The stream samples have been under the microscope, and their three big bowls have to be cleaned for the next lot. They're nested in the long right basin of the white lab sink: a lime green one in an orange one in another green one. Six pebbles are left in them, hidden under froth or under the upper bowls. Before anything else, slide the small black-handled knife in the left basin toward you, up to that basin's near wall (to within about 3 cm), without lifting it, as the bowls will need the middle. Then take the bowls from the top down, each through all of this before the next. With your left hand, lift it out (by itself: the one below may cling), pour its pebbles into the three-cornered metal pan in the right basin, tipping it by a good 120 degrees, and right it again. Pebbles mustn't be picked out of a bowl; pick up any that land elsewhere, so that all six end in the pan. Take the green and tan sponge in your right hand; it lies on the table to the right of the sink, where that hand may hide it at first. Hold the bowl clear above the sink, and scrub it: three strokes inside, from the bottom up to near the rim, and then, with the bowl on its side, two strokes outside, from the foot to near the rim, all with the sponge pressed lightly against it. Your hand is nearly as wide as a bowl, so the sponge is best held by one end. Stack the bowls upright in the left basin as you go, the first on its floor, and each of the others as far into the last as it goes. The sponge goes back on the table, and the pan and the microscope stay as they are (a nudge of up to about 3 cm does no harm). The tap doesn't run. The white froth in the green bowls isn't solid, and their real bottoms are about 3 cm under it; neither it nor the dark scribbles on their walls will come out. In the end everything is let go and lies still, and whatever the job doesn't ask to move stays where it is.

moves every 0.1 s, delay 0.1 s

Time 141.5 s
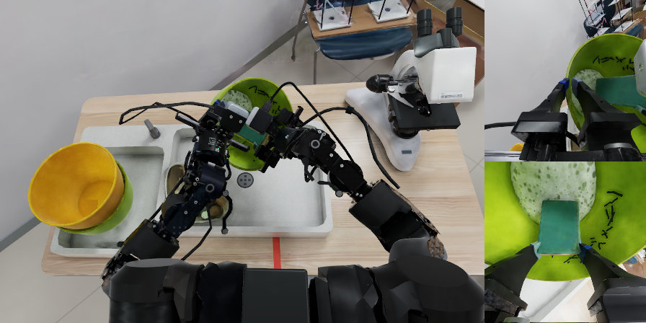C564 R493671345451567556554473580055e556642277 L473638349508518598577561483005e434645261

R491510510
R489514511
R488514511
R492500516
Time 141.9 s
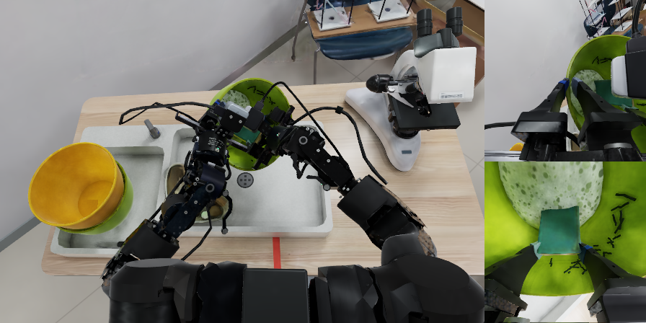C564 R488674350449565556553473580055e550640281 L472639349506519598577562483005e434645261

R496487520 L502497499
R501474520 L503495499
R503467517 L503497499
R508464512503501501490 L502501499
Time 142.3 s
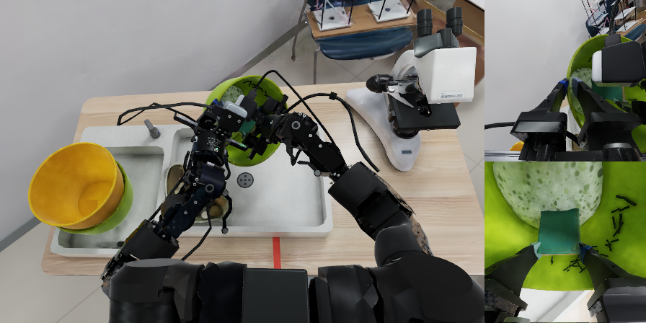C564 R489669354452569554552473581055e548638284 L472637349507516599577561485005e434645261

R509462506503501502490 L500504500
R513465498 L499503500
R517468494 L497502501
R519469491 L497502501
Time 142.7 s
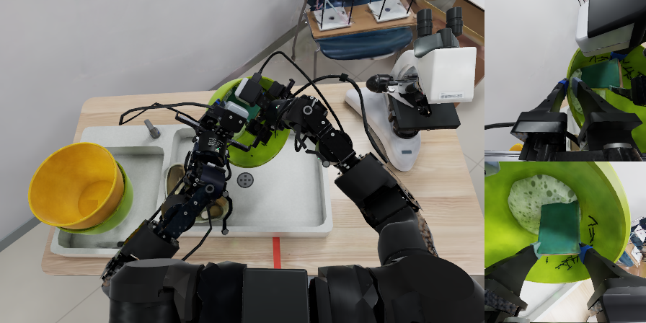C564 R492656353451568555553473581055e551635286 L473637349508517598578561483005e434645261

R519470489 L497502501
R519472488 L498501501
R520473488
R516493484
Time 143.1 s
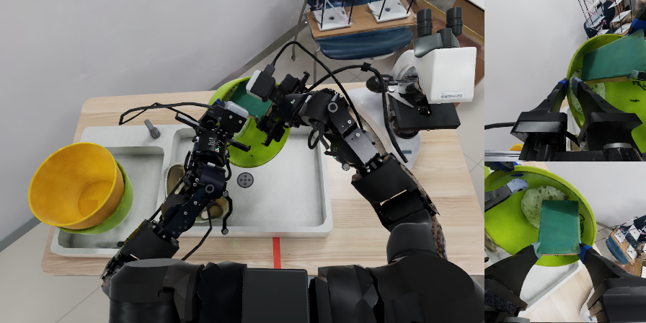C564 R499646347451568555552472581055e557635283 L473637349508516598578561483005e434645261

R512512480
R508517485
R499524497
R490529506 L501498499
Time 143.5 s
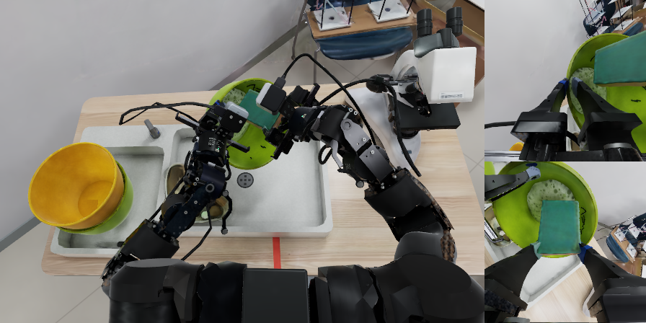C564 R501649343450565558553470579055e560638279 L473638349507519598577561482005e434645261

R487534506 L501498500
R486536504 L501498500
R487537504
R489532501
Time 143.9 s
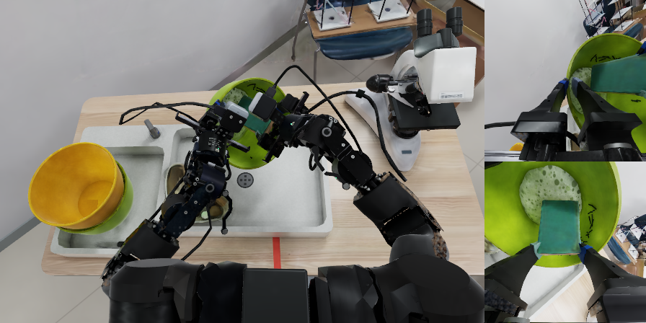C564 R496662346450565558554470579055e556640278 L473638349508518598577561483005e434645261

R489530503
R487529506
R487527508
R486522510
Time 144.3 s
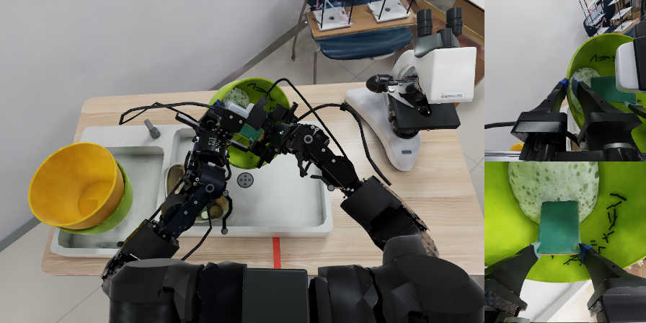C564 R491673348450566557554472580055e552641279 L473638349508518598577561483005e434645261

R490501516
R494484521
R501472521 L503498499
R505466519 L504499499
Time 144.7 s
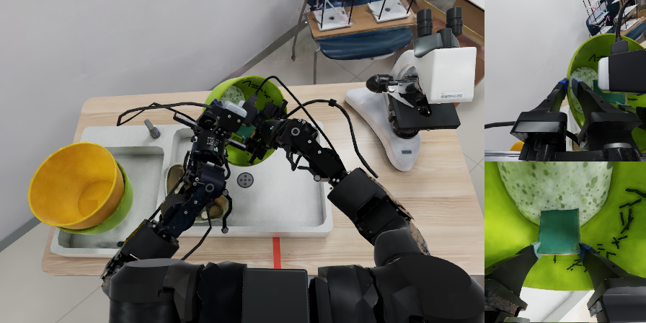C564 R488671353451568554552473581055e548639283 L472637350506516599577562485005e434645261

R508462512503501501490 L502502499
R509461506 L501503499
R513466497 L498501500
R517468494 L497502501
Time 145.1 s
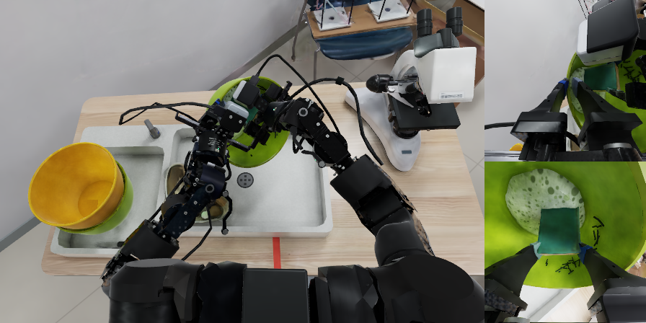C564 R491659354451568555552472581055e549636285 L473637349508517598578561483005e434645261

R519469490 L497502501
R519471488 L497502501
R519472488 L498501500
R520473488
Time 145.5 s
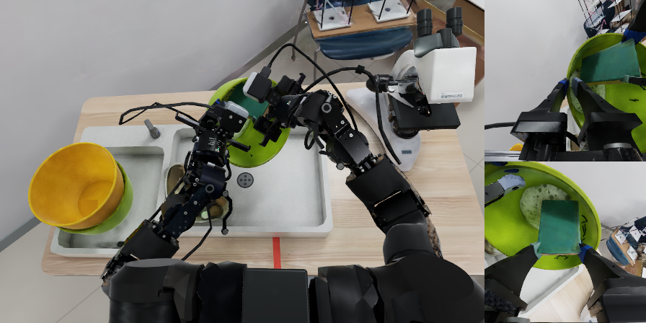C564 R497648349450567555551472581055e555636284 L473637349508517598578561483005e434645261

R517493484
R513513481
R508517485
R499524496
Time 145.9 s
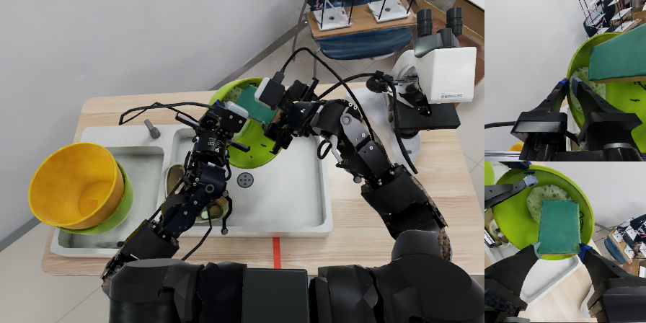C564 R501648342450566556552471580055e559638280 L473638349508518598577561482005e434645261

R490529506
R487535507
R486537504
R487537504
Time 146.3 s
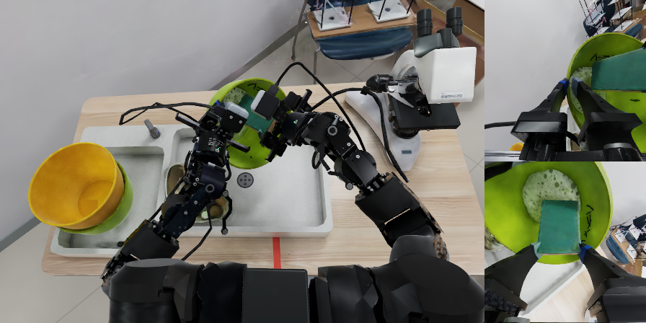C564 R496660346450565558553470579055e556641278 L473638349508518598577561483005e434645261

R489533501
R488530503
R487529506
R486526509
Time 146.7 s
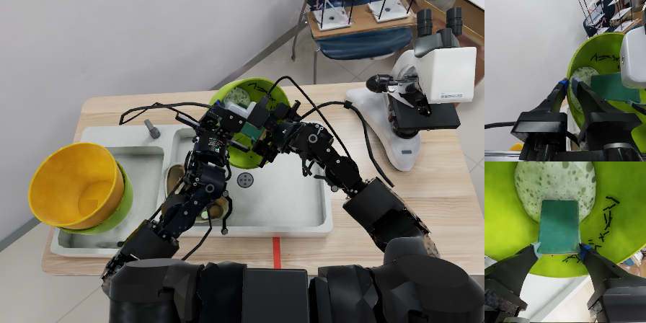C564 R492670348450565557553471580055e552642278 L473638349508518598577561483005e434645261

R487521511
R490500516
R495484521 L502499500
R501473521 L504499499
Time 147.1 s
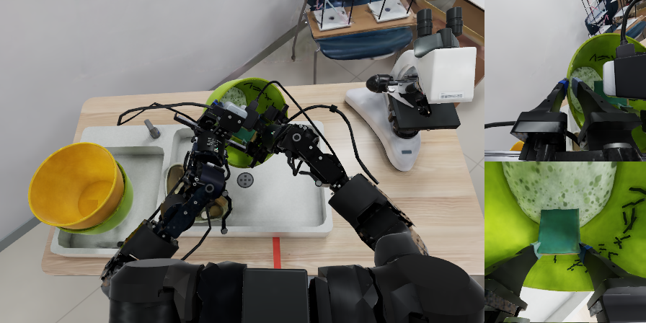C564 R487672352450567554551473581055e547640282 L471637350506517598577562485005e434645261

R505466520 L505500499
R508462513502502501490 L503502499
R510461506502501502490 L502503500
R512465497
